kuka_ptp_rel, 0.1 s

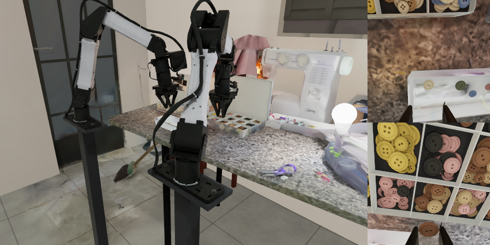R joints 26 120 96 -65 2 17, 364 -134 66, 3 -1 -100, 15 -99 1, 19. L joints -41 104 75 -53 3 -44, 268 66 76, 9 -13 -99, 4 -99 13, 28. Camera -407 -710 391, 66 67 -35, 71 -70 0

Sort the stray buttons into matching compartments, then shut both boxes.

R: PTP_REL {A1 -0.09, A2 0.17, A3 -0.21, A4 0.12, A5 0.00, A6 -0.04}
R: GRIP(14.4)
L: PTP_REL {A1 -0.51, A2 0.32, A3 0.11, A4 -0.01, A5 -0.17, A6 0.03}
